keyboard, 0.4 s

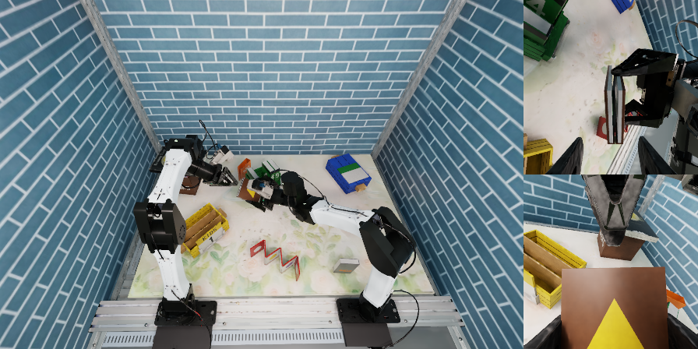R -32 686 494, -86 30 41, 28 -38 88, 76. L -105 644 502, 79 62 0, 54 -70 -47, 49. Camera 895, 1 76 65, 100 -1 0

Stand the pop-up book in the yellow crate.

R> x41 L> a1
